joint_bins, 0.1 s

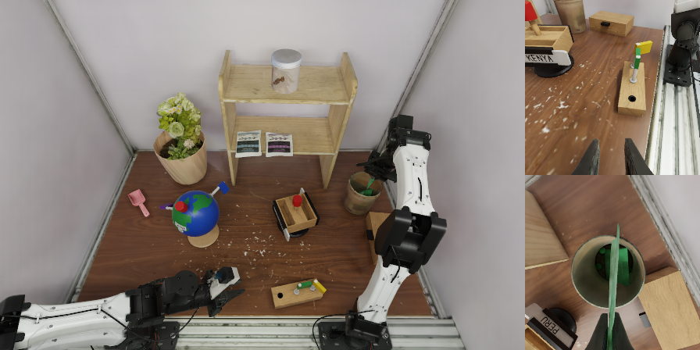R joints -15 112 118 -75 -1 17, 428 -416 210, 32 -6 -94, -51 -85 -12, 2. L joints -70 47 14 7 -1 0, 101 26 120, 31 -85 -43, -94 -34 -1, 25. Camera -125 -42 883, 64 0 -77, 0 -100 0

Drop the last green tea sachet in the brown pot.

129 126 118 137 127 128 0 128 128 128 128 128 128 70
